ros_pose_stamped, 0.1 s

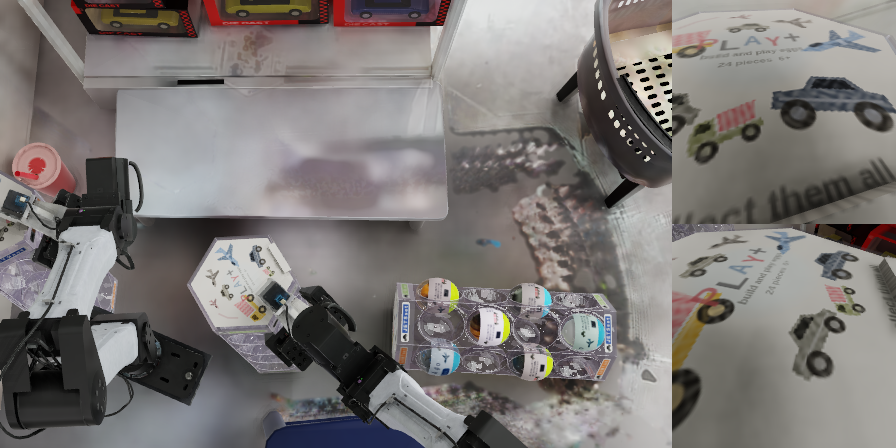R 148 124 345, 23 70 -67, 94 -33 -2, 72. L 109 511 376, -23 76 -60, 97 17 -16, 72. Camera 49 -3 1544, 21 9 -97, 38 -92 0
right_pose: {position: {x: 0.1476, y: 0.1241, z: 0.3451}, orientation: {x: -0.749, y: -0.524, z: -0.326, w: 0.243}}
right_gripper: {position: 0.0720}
left_pose: {position: {x: 0.1094, y: 0.5110, z: 0.3758}, orientation: {x: -0.604, y: -0.661, z: -0.228, w: 0.382}}
left_gripper: {position: 0.0722}

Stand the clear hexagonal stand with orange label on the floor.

right_pose: {position: {x: 0.1579, y: 0.1427, z: 0.3567}, orientation: {x: -0.717, y: -0.503, z: -0.394, w: 0.279}}
right_gripper: {position: 0.0317}
left_pose: {position: {x: 0.1228, y: 0.5263, z: 0.3631}, orientation: {x: -0.551, y: -0.680, z: -0.296, w: 0.382}}
left_gripper: {position: 0.0315}
